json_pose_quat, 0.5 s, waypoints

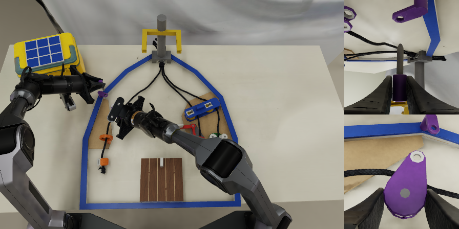R 383 152 53, 45 52 -72, 86 -47 21, 42. L 473 231 126, 40 -72 -57, 86 50 -2, 13. Camera 9 14 857, 42 -5 -90, -2 -100 5
{"right": {"position": [0.383, 0.152, 0.053], "rotation": [0.101, -0.778, -0.506, -0.357], "gripper": 0.042}, "left": {"position": [0.473, 0.231, 0.126], "rotation": [0.399, 0.436, 0.770, -0.241], "gripper": 0.013}}

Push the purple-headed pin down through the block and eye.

{"right": {"position": [0.408, 0.139, 0.056], "rotation": [0.201, -0.748, -0.573, -0.268], "gripper": 0.000}, "left": {"gripper": 0.000}}
